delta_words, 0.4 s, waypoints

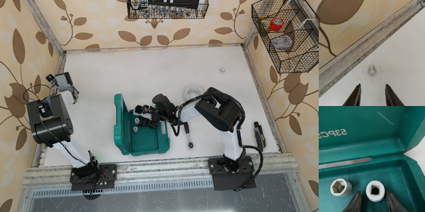R -94 898 410, -82 57 2, 4 3 100, 35. L -487 846 537, -57 68 46, 63 0 78, 35. Camera 917, 0 87 49, 100 0 0

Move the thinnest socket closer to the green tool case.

R right 3 up 60 away 3 tipaway 1 ccw 1 tipleft 2 open 1 L left 28 down 40 away 20 tipaway 2 ccw 9 tipleft 3 close 4
